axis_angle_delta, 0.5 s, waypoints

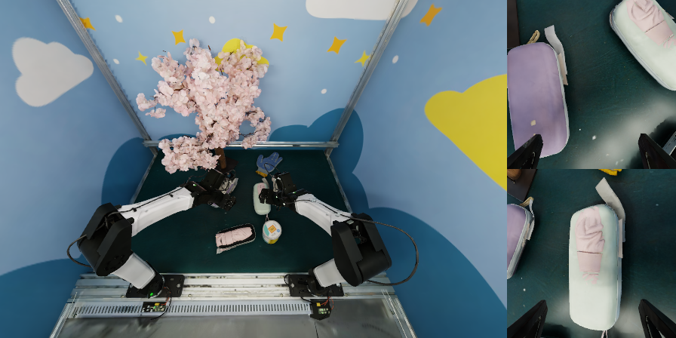R 346 -142 89, 46 36 -81, 5 -92 -38, 90. L 338 60 105, 41 -31 -86, -58 -81 1, 89. Camera -52 -54 803, 63 -2 -78, -1 -100 2

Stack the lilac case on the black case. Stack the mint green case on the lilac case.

right position: -0.1 0.2 -0.3; rotation: 0.79 -0.60 -0.14 0.6; gripper: 9.1
left position: 4.3 4.6 -1.4; rotation: 0.38 0.62 0.68 14.5; gripper: 9.1
